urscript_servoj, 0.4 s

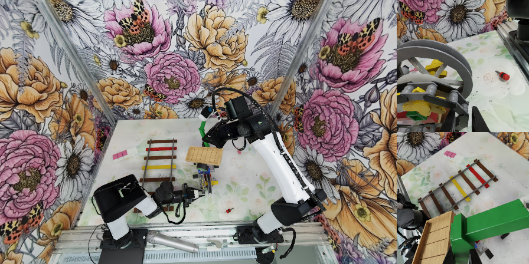R joints 27 92 113 -73 -29 -16, 293 -64 368, 28 68 -68, 83 -53 -19, 14. L joints -53 105 18 74 28 25, 168 -46 96, 15 -97 -19, -94 -9 -33, 18. Camera -98 -26 885, 63 -1 -77, -3 -100 0
servoj([0.4628, 1.5986, 1.9737, -1.2731, -0.5109, -0.2804]) # right
rq_move(217) # right
servoj([-0.9178, 1.8356, 0.3218, 1.2942, 0.4916, 0.4373]) # left
rq_move(206) # left

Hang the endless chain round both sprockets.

rq_move(255) # right
servoj([-0.8972, 1.8001, 0.2862, 1.2904, 0.5129, 0.4424]) # left
rq_move(214) # left
